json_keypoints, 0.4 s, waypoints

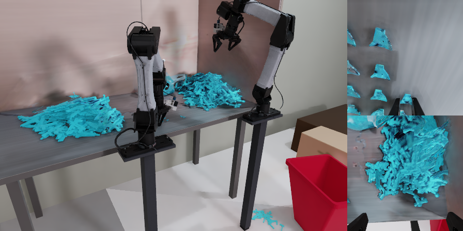R 272 -258 312, 44 -1 -90, -1 -100 0, 95. L 181 175 13, -1 0 -100, -98 -19 1, 15. Camera -767 620 505, 80 -45 -40, -49 -87 0
{"right": {"points": [219.2, -256.9, 419.2, 273.1, -200.2, 311.6, 271.5, -314.8, 311.5]}, "left": {"points": [181.6, 174.6, 133.1, 163.4, 171.4, 13.3, 198.1, 178.1, 13.0]}}

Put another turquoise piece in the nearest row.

{"right": {"points": [219.1, -256.9, 419.3, 273.1, -200.2, 311.7, 271.5, -314.8, 311.6]}, "left": {"points": [182.7, 173.9, 133.7, 160.7, 169.5, 13.9, 203.1, 178.2, 13.5]}}
